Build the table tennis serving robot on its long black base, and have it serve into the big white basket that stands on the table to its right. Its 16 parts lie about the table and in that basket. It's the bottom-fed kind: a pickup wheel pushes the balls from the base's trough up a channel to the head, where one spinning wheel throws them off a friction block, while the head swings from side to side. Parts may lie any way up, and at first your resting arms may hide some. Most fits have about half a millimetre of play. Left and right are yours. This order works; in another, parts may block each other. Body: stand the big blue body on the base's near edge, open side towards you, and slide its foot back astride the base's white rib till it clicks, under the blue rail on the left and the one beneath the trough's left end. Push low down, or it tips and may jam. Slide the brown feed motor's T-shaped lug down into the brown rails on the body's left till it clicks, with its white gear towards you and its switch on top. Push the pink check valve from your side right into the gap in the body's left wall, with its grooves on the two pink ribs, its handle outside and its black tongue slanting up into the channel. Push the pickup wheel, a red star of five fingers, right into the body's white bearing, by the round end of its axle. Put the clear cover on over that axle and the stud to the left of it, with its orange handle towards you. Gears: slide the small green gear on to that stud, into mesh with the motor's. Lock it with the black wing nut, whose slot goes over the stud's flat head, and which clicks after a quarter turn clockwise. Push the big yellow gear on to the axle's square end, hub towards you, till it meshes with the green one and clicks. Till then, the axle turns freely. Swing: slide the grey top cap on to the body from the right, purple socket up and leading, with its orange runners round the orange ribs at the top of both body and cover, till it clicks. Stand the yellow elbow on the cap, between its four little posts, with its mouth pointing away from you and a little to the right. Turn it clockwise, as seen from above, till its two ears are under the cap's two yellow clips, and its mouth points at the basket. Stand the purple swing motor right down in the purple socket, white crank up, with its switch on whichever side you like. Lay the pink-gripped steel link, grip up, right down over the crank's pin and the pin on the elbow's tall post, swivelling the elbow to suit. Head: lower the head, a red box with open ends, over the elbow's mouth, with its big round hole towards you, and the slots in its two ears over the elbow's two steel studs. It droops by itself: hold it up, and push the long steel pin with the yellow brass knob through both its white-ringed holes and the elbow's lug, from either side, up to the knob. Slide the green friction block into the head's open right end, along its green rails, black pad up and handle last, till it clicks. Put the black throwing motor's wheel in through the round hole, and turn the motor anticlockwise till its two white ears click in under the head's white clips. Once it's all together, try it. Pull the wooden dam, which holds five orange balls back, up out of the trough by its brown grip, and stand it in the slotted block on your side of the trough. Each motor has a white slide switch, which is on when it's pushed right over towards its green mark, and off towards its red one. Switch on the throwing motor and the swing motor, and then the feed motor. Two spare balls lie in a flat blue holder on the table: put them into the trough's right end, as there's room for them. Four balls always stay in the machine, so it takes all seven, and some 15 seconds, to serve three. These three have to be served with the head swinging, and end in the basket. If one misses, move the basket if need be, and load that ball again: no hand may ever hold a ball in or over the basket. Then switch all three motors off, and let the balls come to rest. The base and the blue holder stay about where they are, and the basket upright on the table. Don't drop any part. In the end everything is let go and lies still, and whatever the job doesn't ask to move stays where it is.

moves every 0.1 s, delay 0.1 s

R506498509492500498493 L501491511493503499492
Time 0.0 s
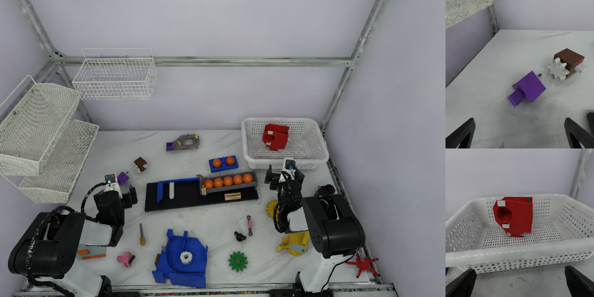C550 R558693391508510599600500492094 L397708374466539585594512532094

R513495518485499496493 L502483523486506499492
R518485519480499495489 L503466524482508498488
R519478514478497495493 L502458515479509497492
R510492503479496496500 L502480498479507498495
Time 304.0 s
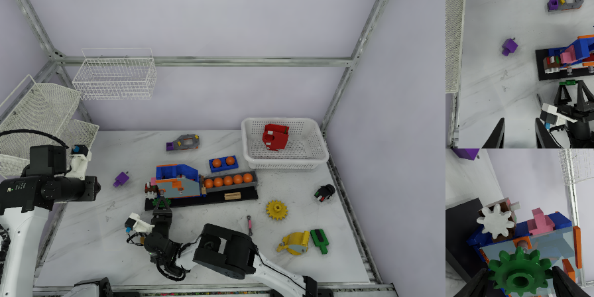C550 R441702355482501598527404506066 L405660342497586551600501503031

R500497500 L501505497
R500498500 L501504497
R499498500 L500504497
R500498500 L501504497
R500497500 L501504497
R499497500 L500504497
R499498500 L500504497
R499498500 L500504497
R499498500 L501504497
R499498500 L501504497
R499498500 L500503498
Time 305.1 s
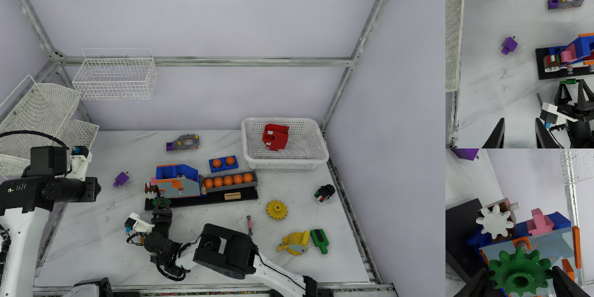C550 R441702355482501598527404506066 L405660342498586551600501503031

R499497500 L500503498
R500498500 L500503498
R500498500 L500503498
R500498500 L500502498
R500498500 L500502498
R500498500 L500502499
R500498500 L500502499
L500502499
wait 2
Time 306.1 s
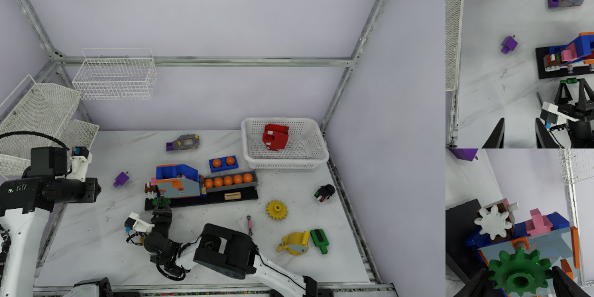C550 R441701355482501598527404506066 L405660342498586551600501503031

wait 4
R500500503
R499499506
R499499508
R498499510
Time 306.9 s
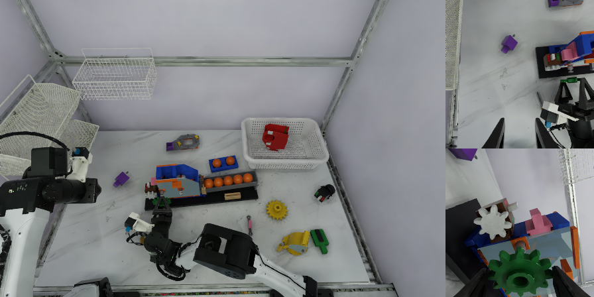C550 R441701355483501599527404506066 L405661342498586550600501503031

R498499508
R496499505
R495500502
R494500502
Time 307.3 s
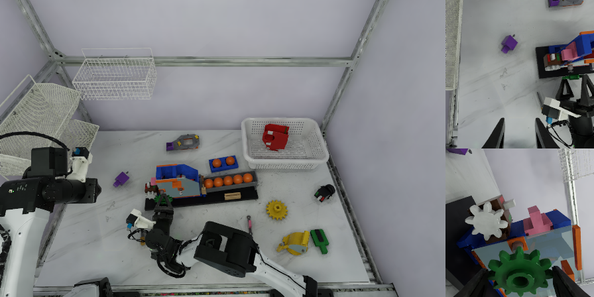C550 R442701357484501599528404505066 L405661342498586550600501503031

R494500502
R495501501
R496503501
R497504501
R497503501
R497503501
R497504501
R497504501
R497503501
R497504501
R497503501
R497504501
R497503501
R497504501
R497504501
R497504501
R497503501
R497503501
R497503501
R497503501
R498503501
R498504501
R498504501
R498504501
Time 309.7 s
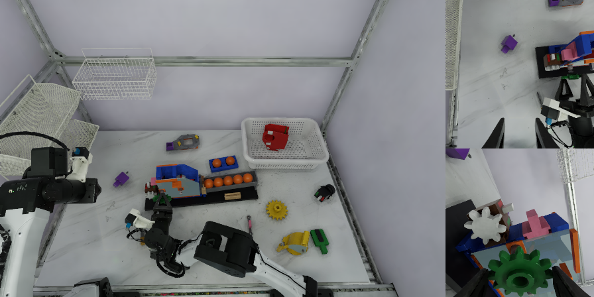C550 R441700357483500599529404505066 L405661342498586550600501503031

R498504501
R498504501
R499504501
R500504501
R500504501
R500504500
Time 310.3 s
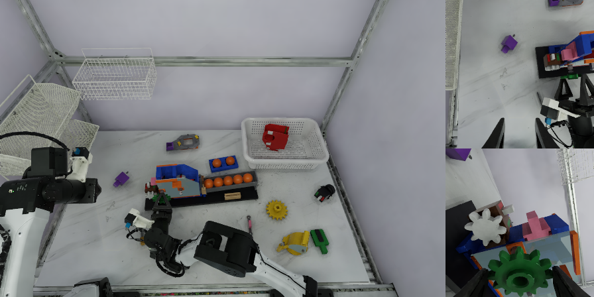C550 R441700357483500599528404505067 L405661342498586550600501503031

R500504500
R500504500
R500504500
R500504500
R500504500
R500503500
R500503500
R500503500
R500503500
R500503500
R500503500
R500503500
R500503500
R500503500
R500503500
R500503500
R500503500
R500504500
R500504500500499499490
R500503500
hold
